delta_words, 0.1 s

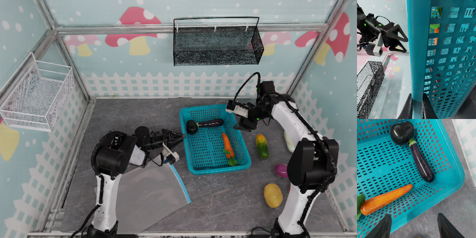R 257 732 575, -43 84 33, 32 -20 93, 62. L 16 785 526, 97 0 23, 0 100 -1, 12. Camera 887, 0 78 63, 100 0 0

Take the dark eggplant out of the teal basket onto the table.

R left 40 up 1 away 19 tipaway 5 ccw 13 tipright 1 close 2 L right 0 close 10
